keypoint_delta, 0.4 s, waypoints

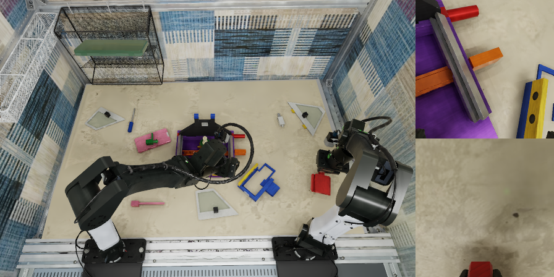R 406 852 369, -5 99 9, 97 7 -22, 16. L 52 806 385, 52 70 50, 84 -31 -44, 85. Camera 898, -2 86 51, 100 2 0

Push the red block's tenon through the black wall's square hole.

R471469520485484548452490552 L500477484518436537521486513
